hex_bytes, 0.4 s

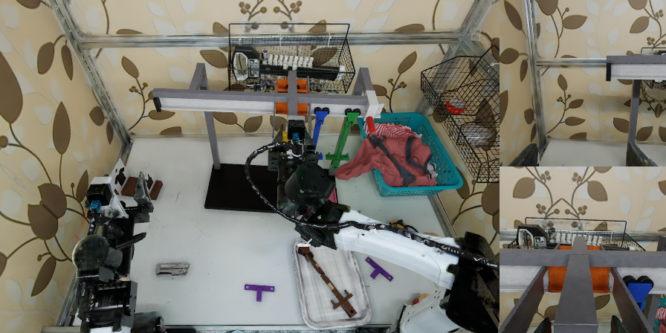R 87 469 476, 9 -13 99, 100 -1 -9, 43. L -277 501 370, -8 -20 98, 100 2 9, 68. Camera 881, -2 78 62, 100 2 0

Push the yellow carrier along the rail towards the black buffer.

80080080080080080093A800800800800800800476
